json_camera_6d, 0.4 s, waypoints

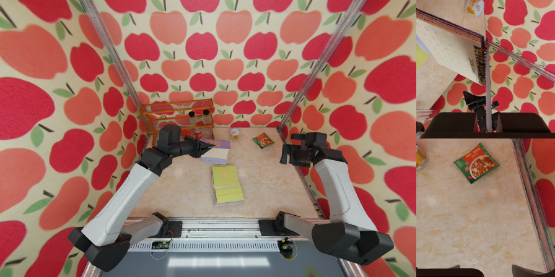R 435 135 668, 9 12 99, 99 12 -11, 74. L 20 33 529, 75 -13 64, 6 -96 -27, 1. Camera 799, -1 -65 -76
{"right": {"position": [0.435, 0.135, 0.668], "rotation": [0.134, -0.985, 0.107, 0.987, 0.122, -0.108], "gripper": 0.074}, "left": {"position": [0.020, 0.033, 0.529], "rotation": [-0.653, -0.241, 0.718, 0.060, -0.962, -0.268], "gripper": 0.001}}

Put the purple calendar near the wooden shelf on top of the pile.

{"right": {"position": [0.435, 0.135, 0.668], "rotation": [0.134, -0.985, 0.107, 0.987, 0.122, -0.109], "gripper": 0.074}, "left": {"position": [0.120, 0.126, 0.433], "rotation": [-0.682, -0.381, 0.625, 0.023, -0.865, -0.502], "gripper": 0.000}}
